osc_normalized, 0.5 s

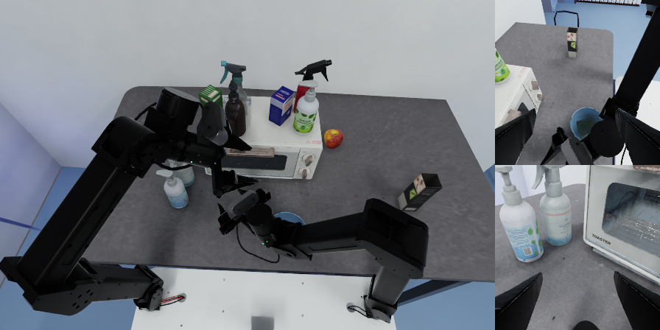R 259 96 100, 72 61 -34, 65 -76 1, 72. L 202 47 370, 13 -84 -53, -99 -16 -1, 79. Camera -125 41 845, 56 1 -83, 3 -100 1

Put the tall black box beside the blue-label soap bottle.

[-0.002, -0.326, 0.026, 0.002, 0.007, -0.109, -0.58, 0.000, 0.000, 0.000, 0.000, 0.000, 0.000, -0.74]
